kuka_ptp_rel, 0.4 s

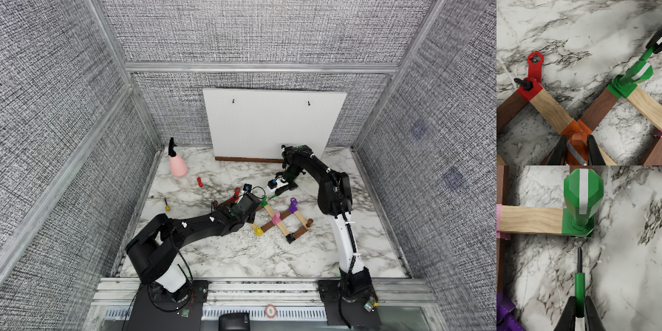R joints 18 143 125 -81 -29 -109, 403 -86 40, -27 42 -86, 83 56 2, 9. L joints -47 90 48 -11 -22 -27, 301 66 79, 64 -16 -75, -24 -97 0, 19. Camera -124 59 886, 64 0 -77, 0 -100 0

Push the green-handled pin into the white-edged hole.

R: PTP_REL {A1 0.06, A2 -0.02, A3 -0.74, A4 0.90, A5 -0.11, A6 0.05}
R: GRIP(0.0)
L: GRIP(9.7)
